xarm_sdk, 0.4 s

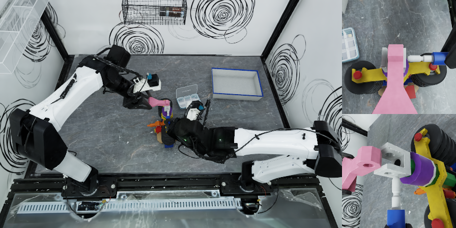R 178 0 211, 72 51 -47, -2 -66 -75, 15. L 248 73 240, -1 -68 -73, -100 3 -1, 41. Camera -196 20 860, 53 -4 -85, -3 -100 3
right.set_servo_cartesian([177.9, -0.4, 210.9, -121.7, -27.5, -38.8])
right.set_gripper_position(133)
left.set_servo_cartesian([247.9, 72.7, 239.8, -179.4, -42.9, -91.9])
left.set_gripper_position(375)

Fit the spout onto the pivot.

right.set_servo_cartesian([178.5, 3.1, 215.5, -120.9, -27.0, -39.1])
right.set_gripper_position(0)
left.set_servo_cartesian([251.1, 71.1, 226.0, -179.5, -42.7, -92.3])
left.set_gripper_position(271)
